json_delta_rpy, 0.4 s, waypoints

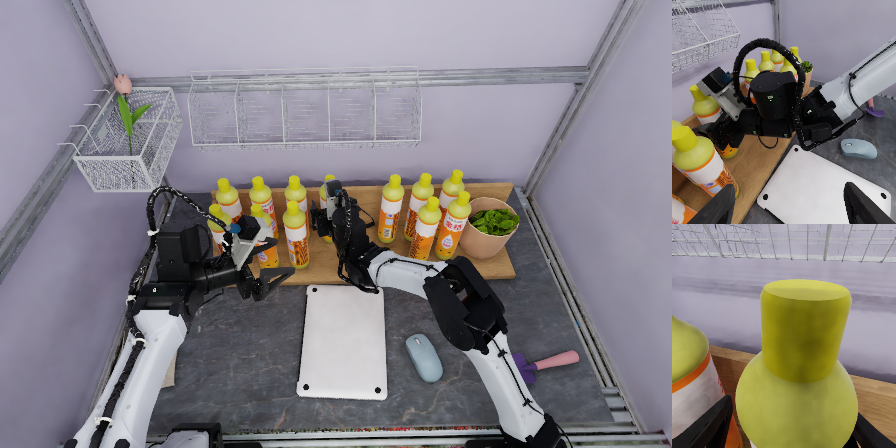R 555 70 173, 95 28 -12, 29 -96 1, 73. L 300 158 292, 46 -84 -29, -87 -49 1, 76. Camera -118 55 898, 64 -1 -77, -1 -100 0

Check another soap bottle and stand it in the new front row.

{"right": {"position": {"x": 5.7, "y": -0.9, "z": -0.8}, "rotation": {"roll": 0.0, "pitch": 0.1, "yaw": -0.6}, "grip": 0.33}, "left": {"position": {"x": 0.2, "y": 0.1, "z": 0.1}, "rotation": {"roll": 0.0, "pitch": -0.1, "yaw": 0.1}}}
